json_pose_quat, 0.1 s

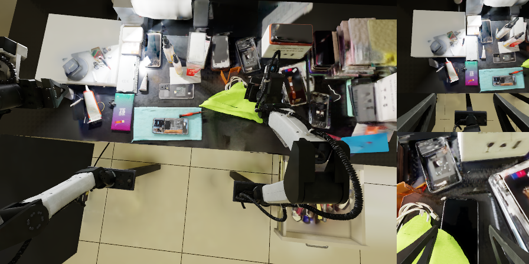R 433 -287 33, 63 -5 -78, -8 -100 0, 85. L 272 357 324, 49 1 -87, 1 -100 0, 94. Camera 134 -83 759, 13 6 -99, 9 -99 -4
{"right": {"position": [0.433, -0.287, 0.033], "rotation": [0.012, 0.942, -0.038, 0.334], "gripper": 0.085}, "left": {"position": [0.272, 0.357, 0.324], "rotation": [0.003, -0.968, -0.007, -0.251], "gripper": 0.094}}

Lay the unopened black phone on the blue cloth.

{"right": {"position": [0.462, -0.288, 0.052], "rotation": [0.025, 0.916, -0.060, 0.396]}}
